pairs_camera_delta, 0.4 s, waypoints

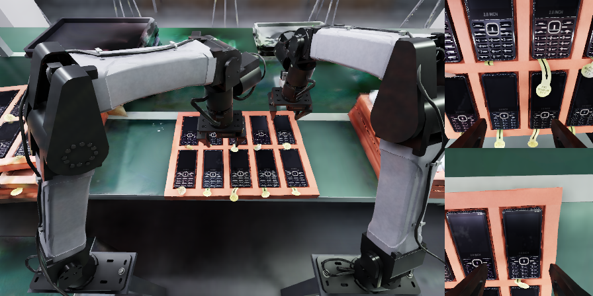R 193 -99 653, 2 52 86, 100 1 -3, 71. L 0 -14 565, 4 58 81, 100 -1 -4, 70. Camera 537, 0 -61 -79

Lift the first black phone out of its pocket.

R: position x=+4 y=+5 z=+9 rotation rx=-1.4 ry=-2.8 rz=-0.2 grip=+1 | L: position x=+44 y=+22 z=-7 rotation rx=-0.2 ry=+0.3 rz=-1.8 grip=+1
